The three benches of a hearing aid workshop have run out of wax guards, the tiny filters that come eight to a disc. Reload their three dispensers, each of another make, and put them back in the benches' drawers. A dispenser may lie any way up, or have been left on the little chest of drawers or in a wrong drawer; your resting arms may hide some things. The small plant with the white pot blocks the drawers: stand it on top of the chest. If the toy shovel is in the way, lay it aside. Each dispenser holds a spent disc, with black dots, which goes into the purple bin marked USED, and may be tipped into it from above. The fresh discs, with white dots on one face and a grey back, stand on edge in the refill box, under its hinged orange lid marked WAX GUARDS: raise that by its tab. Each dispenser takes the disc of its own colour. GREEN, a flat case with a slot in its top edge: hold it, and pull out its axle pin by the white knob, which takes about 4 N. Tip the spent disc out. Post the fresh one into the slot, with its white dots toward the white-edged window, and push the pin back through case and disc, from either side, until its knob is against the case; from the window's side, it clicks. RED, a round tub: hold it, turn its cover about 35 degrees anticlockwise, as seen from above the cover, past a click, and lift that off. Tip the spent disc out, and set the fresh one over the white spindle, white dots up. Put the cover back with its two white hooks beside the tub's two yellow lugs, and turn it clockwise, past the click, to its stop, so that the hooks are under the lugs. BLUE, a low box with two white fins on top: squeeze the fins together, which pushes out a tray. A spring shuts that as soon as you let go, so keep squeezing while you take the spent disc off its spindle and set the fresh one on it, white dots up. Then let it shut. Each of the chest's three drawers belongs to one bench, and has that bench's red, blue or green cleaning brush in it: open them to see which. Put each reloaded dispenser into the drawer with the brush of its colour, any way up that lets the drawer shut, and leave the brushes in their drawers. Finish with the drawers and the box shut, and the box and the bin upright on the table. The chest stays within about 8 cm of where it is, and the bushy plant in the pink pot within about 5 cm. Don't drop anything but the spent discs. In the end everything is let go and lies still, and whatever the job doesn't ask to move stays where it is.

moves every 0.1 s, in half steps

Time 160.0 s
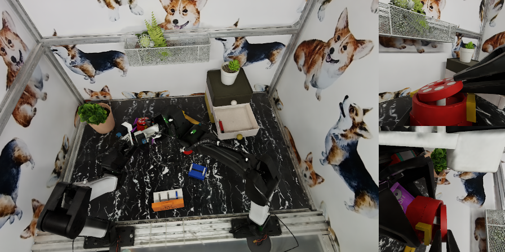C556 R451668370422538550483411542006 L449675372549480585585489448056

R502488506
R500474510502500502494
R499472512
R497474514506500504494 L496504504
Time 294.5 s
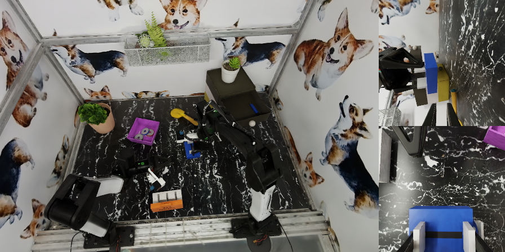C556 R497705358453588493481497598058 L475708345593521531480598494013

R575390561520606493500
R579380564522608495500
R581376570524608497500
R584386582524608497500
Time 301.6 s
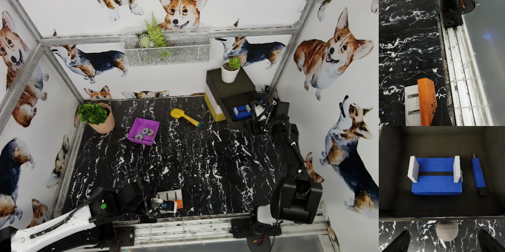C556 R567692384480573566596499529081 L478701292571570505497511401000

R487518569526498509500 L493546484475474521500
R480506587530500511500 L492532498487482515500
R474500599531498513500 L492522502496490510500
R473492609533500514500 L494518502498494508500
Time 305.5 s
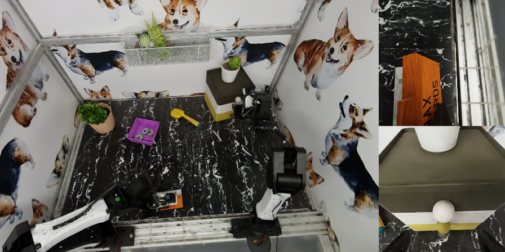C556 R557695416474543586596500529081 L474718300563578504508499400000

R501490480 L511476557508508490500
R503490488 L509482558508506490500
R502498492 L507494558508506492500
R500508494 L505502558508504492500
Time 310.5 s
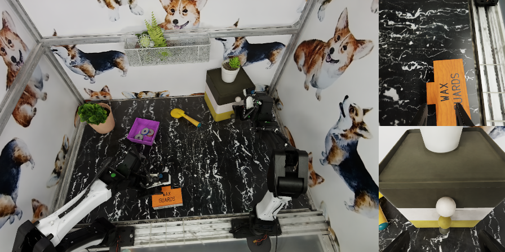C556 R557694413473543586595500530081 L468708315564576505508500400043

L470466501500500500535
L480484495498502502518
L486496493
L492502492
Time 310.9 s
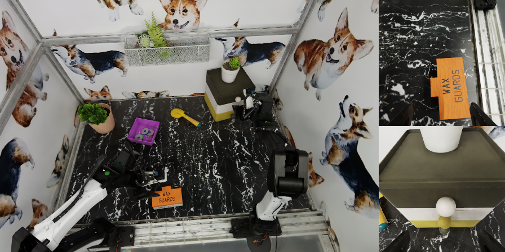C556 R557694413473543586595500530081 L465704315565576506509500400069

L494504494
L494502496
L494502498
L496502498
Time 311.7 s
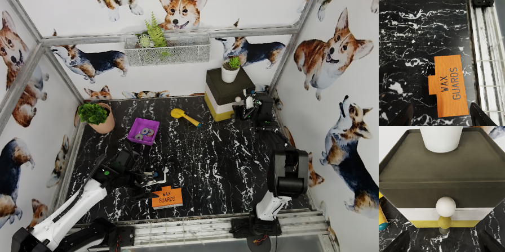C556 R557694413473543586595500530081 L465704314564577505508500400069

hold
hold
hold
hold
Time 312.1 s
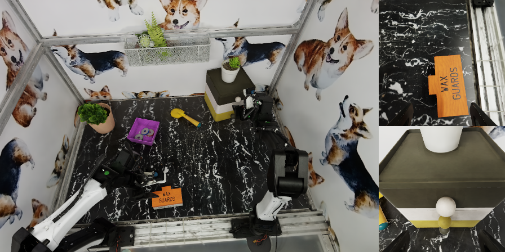C556 R557694413473543586595500530081 L465704314564577505508500400069

hold
hold
hold
hold
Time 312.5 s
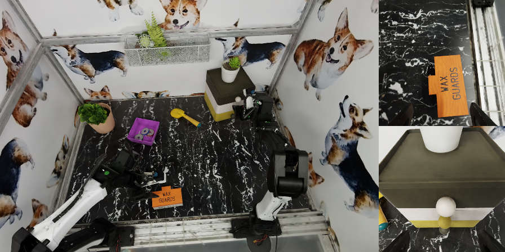C556 R557694413473543586595500530081 L465704314564577505508500400069

hold
hold
hold
hold
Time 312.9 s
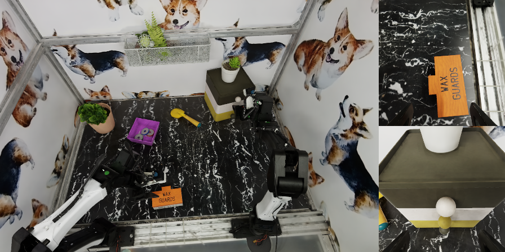C556 R557694413473543586595500530081 L465704314564577505508500400069

done
